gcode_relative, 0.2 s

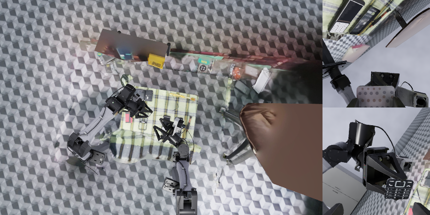R 349 -43 240, 40 92 6, 56 -19 -80, 80. L 381 33 198, -5 -87 -49, 79 -34 52, 39. Camera 380 -46 1331, 5 2 -100, 35 -94 0

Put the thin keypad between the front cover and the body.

T1 G91 G1 X0.0 Y0.0 Z0.0 A0.0 B0.0 C0.0 S80.4
T2 G91 G1 X-0.5 Y0.0 Z3.2 A-0.8 B0.4 C0.2 S36.7
